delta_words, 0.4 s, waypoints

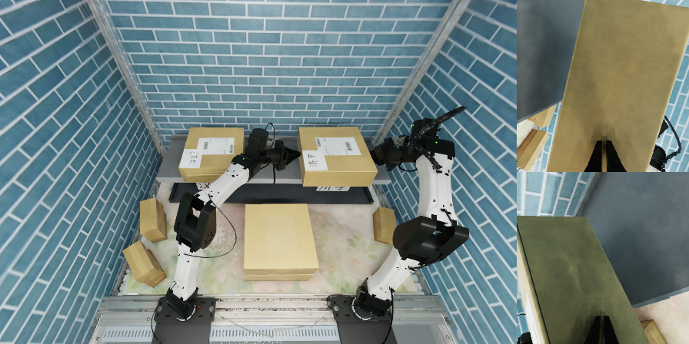R 423 560 556, -39 67 62, 53 72 -45, 2. L 160 575 572, 93 20 30, 11 -95 28, 3. Camera 881, 1 77 64, 100 -2 0

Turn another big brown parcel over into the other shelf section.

R left 23 down 22 away 63 tipaway 3 ccw 11 tipleft 8 open 1 L right 55 down 17 away 33 tipaway 4 ccw 2 tipleft 6 open 1
